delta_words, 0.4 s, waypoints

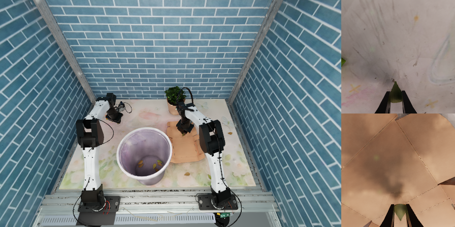R 105 850 535, 1 100 -3, 86 -2 -51, 15. L -367 852 628, 5 99 14, 94 0 -34, 15. Camera 883, 1 77 64, 100 -2 0

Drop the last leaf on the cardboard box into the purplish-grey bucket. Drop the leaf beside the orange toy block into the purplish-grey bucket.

R left 1 up 13 away 2 tipaway 1 tipleft 1 close 15 L up 6 tipaway 0 close 15
